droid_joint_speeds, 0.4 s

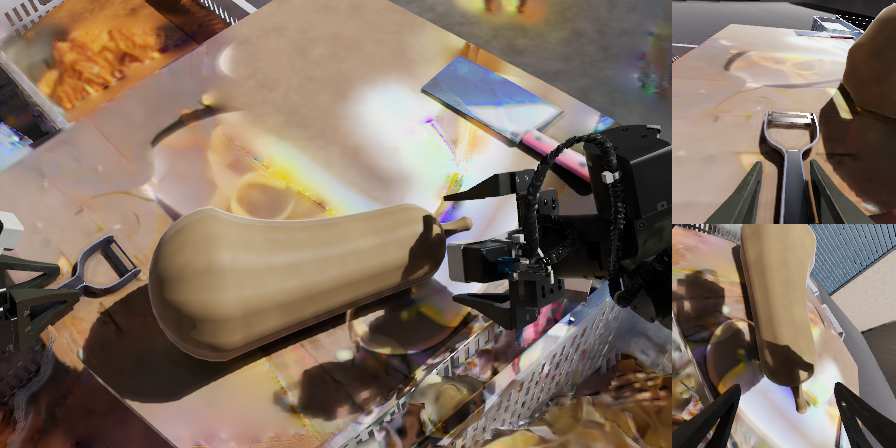R joints 17 121 61 28 -43 -68, 442 -54 65, 39 84 -38, 75 -5 65, 94. L joints 25 138 94 -30 62 67, 493 381 24, 49 -74 -45, -80 -59 9, 47. Camera 17 2 702, 60 8 -80, -6 -99 -15

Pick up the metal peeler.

[0.00, 0.00, 0.00, 0.00, 0.00, 0.00, 0.00, 0.00, 0.00, 0.00, 0.00, 0.00, 0.00, 0.50]
